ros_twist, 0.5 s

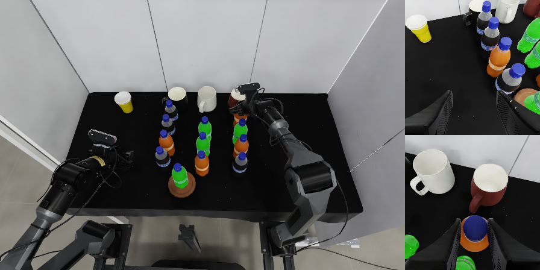R 467 -194 172, 68 16 -72, 23 -97 0, 29. L 236 229 224, 68 -22 -70, -31 -95 0, 51. Camera -126 -47 912, 52 2 -85, 0 -100 -2

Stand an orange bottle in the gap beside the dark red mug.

right_twist: {linear: {x: -0.004, y: 0.002, z: -0.051}, angular: {x: 0.00, y: 0.01, z: -0.01}}
right_gripper: {position: 0.052}
left_twist: {linear: {x: 0.000, y: 0.000, z: 0.000}, angular: {x: 0.00, y: 0.00, z: 0.00}}
left_gripper: {position: 0.052}
